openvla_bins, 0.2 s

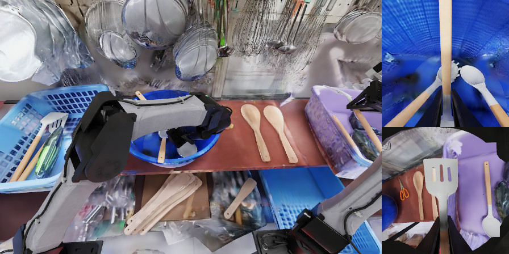R 522 -66 568, -27 21 94, 93 33 19, 14. L -67 20 632, -54 8 84, 68 -54 49, 19. Camera 558, 3 -68 -74

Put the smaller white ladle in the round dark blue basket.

101 126 121 135 119 137 0 127 135 128 121 126 130 0
